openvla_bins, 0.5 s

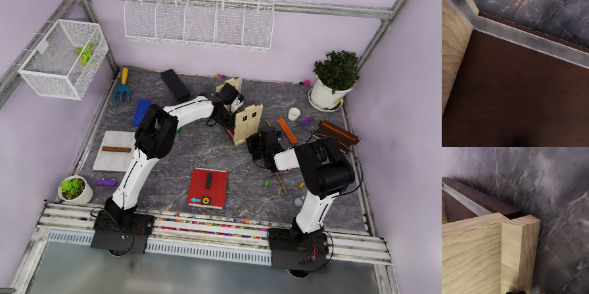R 117 -28 1019, -36 -31 88, 31 85 43, 0. L 34 -110 1057, 27 17 95, 73 60 -32, 0. Camera 888, 2 -50 -87

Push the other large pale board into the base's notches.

127 125 128 129 128 128 0 128 128 128 128 128 128 0
